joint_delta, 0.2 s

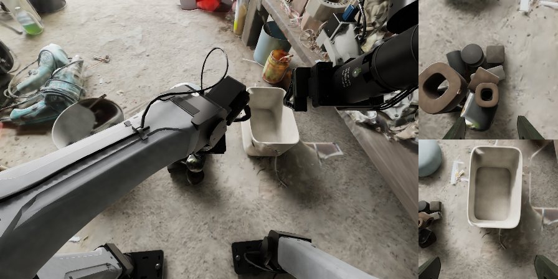R joints -14 78 99 -85 -6 -10, 274 -238 310, 45 -1 -90, -3 -100 -1, 92. L joints -44 93 75 -56 -14 -41, 281 -26 139, 36 -1 -93, -2 -100 0, 53. Camera 60 -10 557, 48 -8 -87, -8 -100 4

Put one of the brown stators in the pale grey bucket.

L515524462550512529499
